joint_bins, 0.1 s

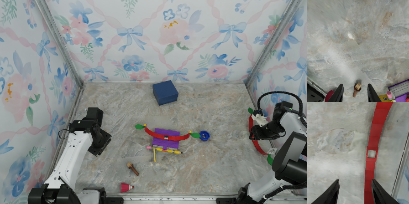R joints -29 95 69 -57 -8 -33, 292 -438 81, 16 6 -98, 7 -100 -5, 51. L joints -1 68 56 -67 0 -60, 218 300 124, 16 -1 -99, 85 -51 14, 37. Camera -119 70 881, 62 0 -78, 0 -100 0

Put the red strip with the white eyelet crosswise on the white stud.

126 130 127 131 128 128 145 128 128 128 128 128 128 107
